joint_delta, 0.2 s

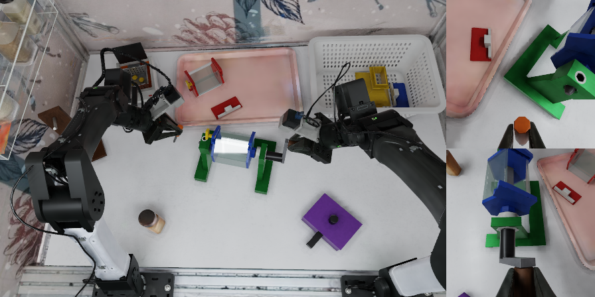R joints 18 92 66 -38 -37 -51, 322 -97 161, 16 68 -72, 98 -22 0, 19. L joints 3 112 85 -57 42 60, 389 207 119, 10 -67 -73, -88 -40 25, 14. Camera -11 7 905, 40 8 -91, 2 -100 -8

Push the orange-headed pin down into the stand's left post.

R502501498507490503490 L491453478523649578486
